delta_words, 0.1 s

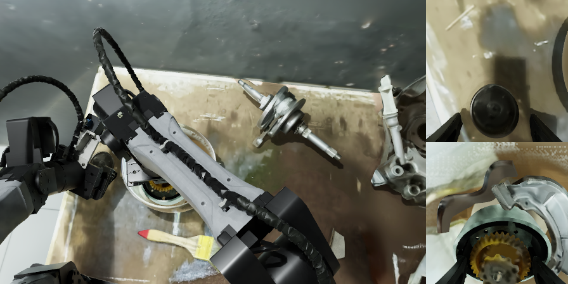R -96 639 178, 1 100 -1, 99 -1 12, 73. L -243 679 205, 20 90 39, 90 -1 -44, 75. Camera 700, 0 93 36, 100 0 0

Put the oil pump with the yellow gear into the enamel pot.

R up 4 away 1 tipaway 0 open 6 L right 2 down 6 away 8 tipaway 1 open 1
